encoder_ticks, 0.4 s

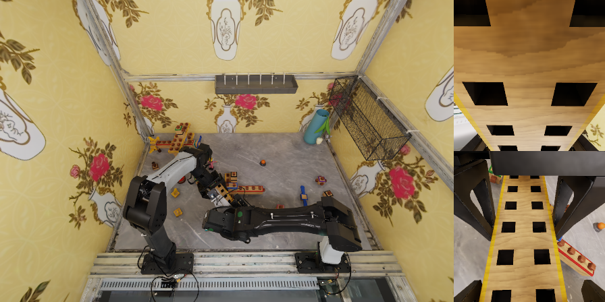R joints 80 103 76 -40 47 29, 190 67 161, 77 13 -62, 47 -79 41, 83. L joints -22 98 76 -69 36 -47, 244 100 145, -24 -53 -81, 48 -79 38, 63. Camera -141 58 882, 65 1 -76, 0 -100 -2
2960,3222,2918,1588,2588,2381,83,1792,3166,2910,1267,2453,1510,63

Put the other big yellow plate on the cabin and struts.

2964,3219,2904,1606,2569,2383,22,1791,3167,2910,1267,2453,1509,22
